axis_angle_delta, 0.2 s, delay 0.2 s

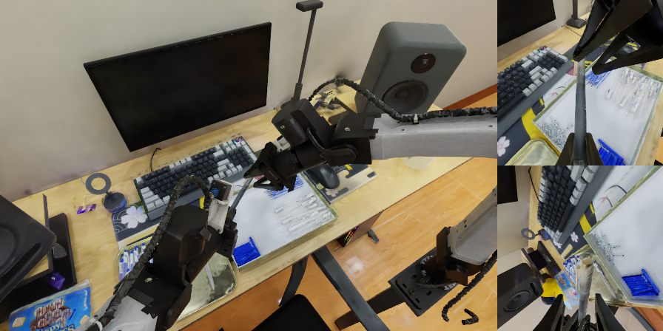R 355 -97 174, 43 56 -71, -56 -44 -70, 32. L 311 -16 155, 53 -72 -44, -81 -59 0, 12. Camera 53 77 644, 56 -30 -77, -48 -88 0

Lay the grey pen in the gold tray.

right position: 0.2 -1.6 0.6; rotation: -0.46 -0.25 -0.85 3.1; gripper: 3.2
left position: 0.0 0.0 0.6; rotation: -0.86 -0.51 -0.01 0.8; gripper: 0.3
